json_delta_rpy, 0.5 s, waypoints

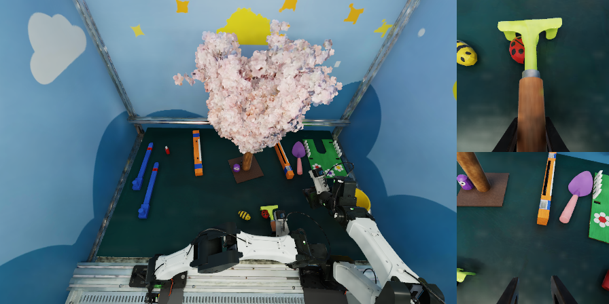R 294 -272 123, 72 25 -65, 33 -94 0, 33. L 144 -130 46, 64 6 -76, 9 -100 -1, 22. Camera -126 62 870, 64 0 -77, 1 -100 1

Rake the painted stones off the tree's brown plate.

{"right": {"position": {"x": 0.2, "y": 0.0, "z": 0.3}, "rotation": {"roll": 0.2, "pitch": -0.1, "yaw": 0.1}, "grip": 0.37}, "left": {"position": {"x": -29.3, "y": 0.7, "z": 11.9}, "rotation": {"roll": -0.1, "pitch": 0.2, "yaw": -0.6}, "grip": 0.00}}
